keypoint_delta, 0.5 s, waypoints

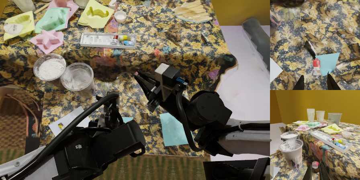R 21 392 206, -76 -4 65, 65 1 76, 11. L -59 502 98, 7 84 53, 99 1 -15, 35. Camera 562, 2 92 39, 100 -2 0

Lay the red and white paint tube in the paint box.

R500499500504501504497501496 L508536506497500503487499497
